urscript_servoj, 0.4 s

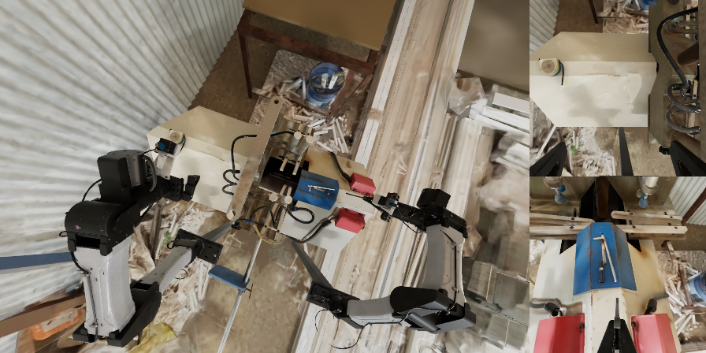R joints -11 125 103 -72 -50 -101, 429 -261 120, 12 76 -64, 99 -7 10, 5. L joints 13 76 97 -83 6 10, 276 358 303, 48 1 -88, 3 -100 0, 95. Camera 287 102 834, 12 5 -99, 35 -94 0
servoj([-0.1943, 2.1798, 1.8030, -1.2487, -0.8778, -1.7687]) # right
rq_move(242) # right
servoj([0.2351, 1.3311, 1.6923, -1.4456, 0.1037, 0.1791]) # left
rq_move(0) # left

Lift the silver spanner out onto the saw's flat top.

servoj([-0.2610, 2.2325, 1.7364, -1.2000, -0.8911, -1.8861]) # right
rq_move(248) # right
